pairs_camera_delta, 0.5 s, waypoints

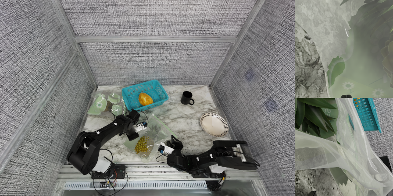R 157 282 826, -20 -56 80, 37 -80 -47, 55. L -94 265 851, 14 58 80, 48 67 -57, 0. Camera 887, 0 -63 -78

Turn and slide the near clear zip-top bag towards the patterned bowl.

R: position x=-3 y=-8 z=-6 rotation rx=+0.8 ry=-2.8 rz=+2.6 grip=-7 | L: position x=+2 y=-4 z=+4 rotation rx=+1.1 ry=+0.1 rz=-0.6
